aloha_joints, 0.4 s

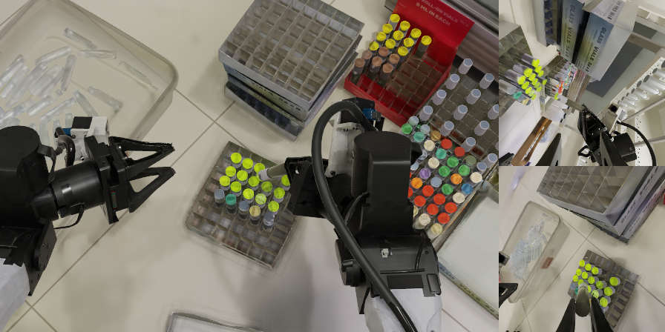R joints 14 75 57 -27 -23 21, 333 -57 204, 53 56 -64, 24 -82 -52, 13. L joints 8 64 29 9 58 -89, 302 112 199, 59 -77 -24, 43 5 90, 35. Camera 52 -58 970, 33 7 -94, 22 -98 0
[0.135, 1.123, 0.499, 0.155, 1.010, -1.552, 0.38, 0.249, 1.302, 0.987, -0.474, -0.410, 0.359, 0.14]

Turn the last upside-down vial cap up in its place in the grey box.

[0.043, 1.113, 0.548, 0.117, 0.960, -1.593, 0.39, 0.138, 1.241, 0.882, -0.374, -0.700, 0.672, 0.00]
